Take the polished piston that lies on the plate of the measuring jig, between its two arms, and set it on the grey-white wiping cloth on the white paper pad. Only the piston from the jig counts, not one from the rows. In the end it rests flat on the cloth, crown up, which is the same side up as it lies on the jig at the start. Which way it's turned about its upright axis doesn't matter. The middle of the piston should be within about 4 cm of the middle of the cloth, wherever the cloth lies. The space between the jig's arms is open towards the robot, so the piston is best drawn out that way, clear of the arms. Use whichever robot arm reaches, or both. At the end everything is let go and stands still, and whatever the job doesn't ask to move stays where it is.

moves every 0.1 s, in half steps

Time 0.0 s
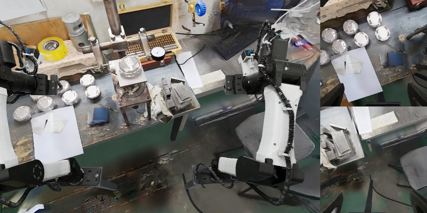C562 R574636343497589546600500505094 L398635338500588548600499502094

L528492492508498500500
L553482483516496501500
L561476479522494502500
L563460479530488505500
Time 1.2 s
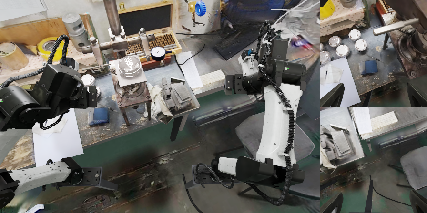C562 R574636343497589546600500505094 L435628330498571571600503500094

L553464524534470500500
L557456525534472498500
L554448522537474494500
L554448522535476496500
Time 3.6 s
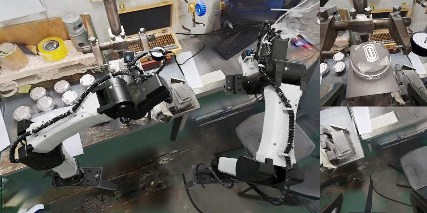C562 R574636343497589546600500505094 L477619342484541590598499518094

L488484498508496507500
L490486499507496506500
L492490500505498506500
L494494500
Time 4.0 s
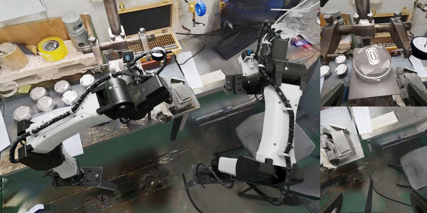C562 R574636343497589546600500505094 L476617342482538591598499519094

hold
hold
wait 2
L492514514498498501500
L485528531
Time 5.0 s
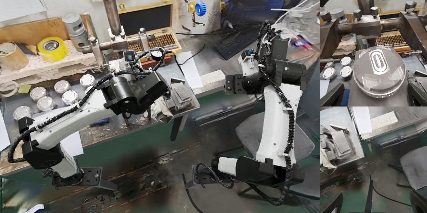C562 R574636343497589546600500505094 L473624349475537589597507524094

L505500526502504486500
L500500527502504486500
L498498529502502486500
L498496529502502486500
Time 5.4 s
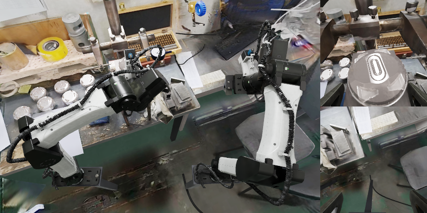C562 R574636343497589546600500505094 L473625352475537590597507524094

L499494525500504485500
L501496519500504487500
L499496516500504487500
L499496516502504488500
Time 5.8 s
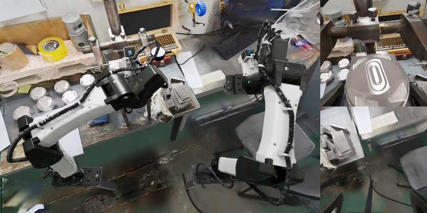C562 R574636343497589546600500505094 L472626355475537590597507524094

L499498518502504488500
L497496518502504488500
L497492518502504486500
L497492518500504485500
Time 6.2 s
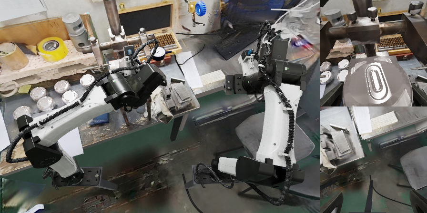C562 R574636343497589546600500505094 L472626356475537590597507524094

L498492514500504485500
L501492511500504485500
L502492507502504488500
L502492507502504488500
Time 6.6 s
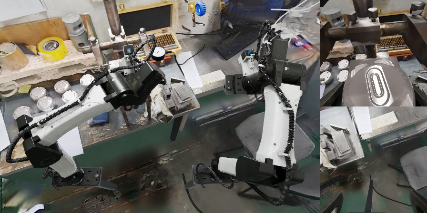C562 R574636343497589546600500505094 L471626357475537589597507524094

L502492507502504488500
L502492507502504488500
L501492504502504488500
L501492502501502490500
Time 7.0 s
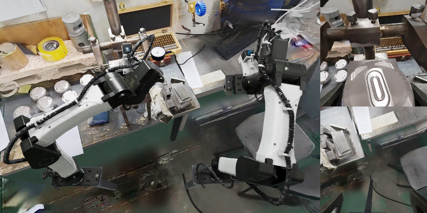C562 R574636343497589546600500505094 L471626358478538590597503523094

L502496501
hold
hold
hold
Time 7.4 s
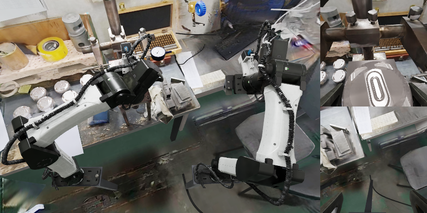C562 R574636343497589546600500505094 L472625358480538590598501522094

hold
L499500502500498500460
L499500502500498500460
L498500501501498502460
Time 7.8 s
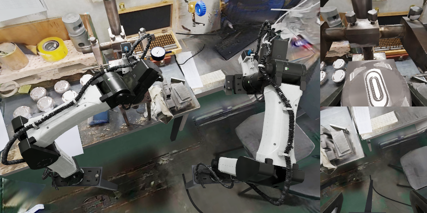C562 R574636343497589546600500505094 L472625358480539590598501522083

L500500500501498502460
L500500500499498502460
L500494492
L503488484
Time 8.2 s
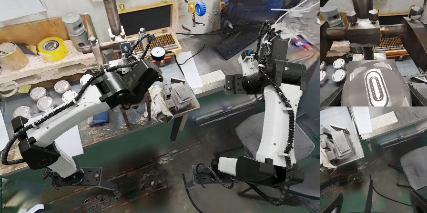C562 R574636343497589546600500505094 L471625357479539590597501522083

L507486454501502502490
L510486430502506501490
L510484417504508501490
L485486410504508501490
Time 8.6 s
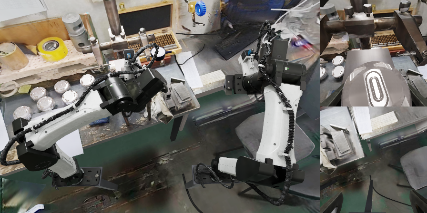C562 R574636343497589546600500505094 L475625349484540590598500518083

L456488410503504503490
L439488411503502503490
L421492428505500504490
L408498445507498504490
